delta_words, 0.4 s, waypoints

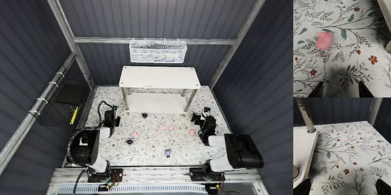R 405 789 493, 14 31 94, 99 0 -15, 94. L -240 845 495, -8 64 77, 97 21 -8, 51. Camera 885, 1 77 64, 100 -1 0

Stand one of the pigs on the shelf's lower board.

L right 33 down 1 near 32 tipnear 18 cw 25 tipleft 8 close 2
